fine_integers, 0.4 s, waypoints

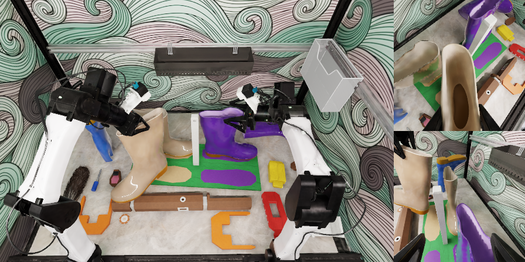R 423 -165 331, 32 91 -26, 95 -31 6, 82. L 345 124 359, 38 -50 -78, -72 -69 10, 40. Camera -127 -56 888, 64 1 -77, 0 -100 -1
42250,-16467,33061,-16466,-12523,-13206,8216,34548,12426,35854,24787,-10063,8173,3986

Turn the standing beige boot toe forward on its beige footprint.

40391,-9790,35752,-16881,-12398,-14750,8298,35640,15808,35849,26963,-6455,8594,0
